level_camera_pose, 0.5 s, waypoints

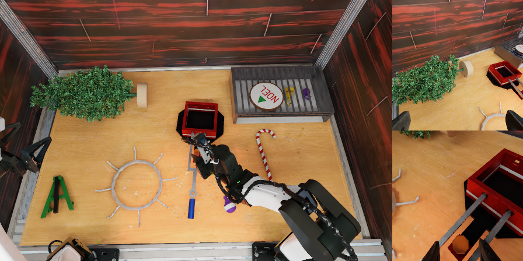R -5 835 343, -54 54 65, 77 0 64, 41. L -404 559 281, 40 27 88, 91 0 -41, 90. Camera 924, -1 89 46, 100 2 0
R499709336446554565577500564041 L399640320540527588591500459090

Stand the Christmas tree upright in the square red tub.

R487695337451546574583499555056
